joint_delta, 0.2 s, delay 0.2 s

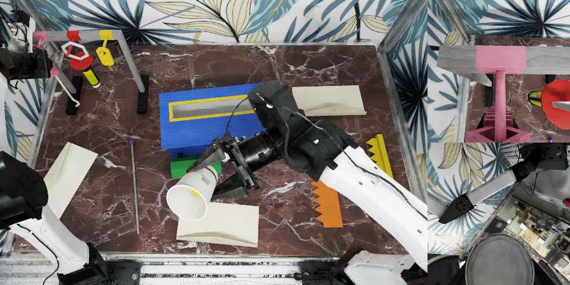R joints 40 83 77 -37 -69 100, 156 33 335, -41 88 -24, -65 -47 -60, 59. L joints 20 113 112 -51 12 14, 497 445 235, 62 0 -79, 1 -100 0, 22. Camera 3 1 867, 40 2 -92, 0 -100 -2

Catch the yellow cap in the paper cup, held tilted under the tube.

R500500500500500500489 L498504495519502498478
